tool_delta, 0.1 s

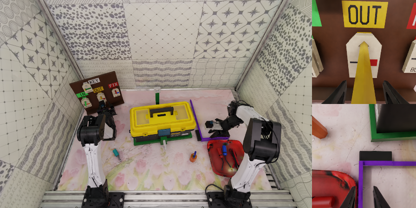R 307 830 428, -54 84 -6, -8 2 100, 28. L -363 813 646, -40 0 92, 92 -2 40, 57. Camera 895, -2 78 62, 100 2 0

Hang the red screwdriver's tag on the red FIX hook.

R500500500500500500499 L502501499500501501501
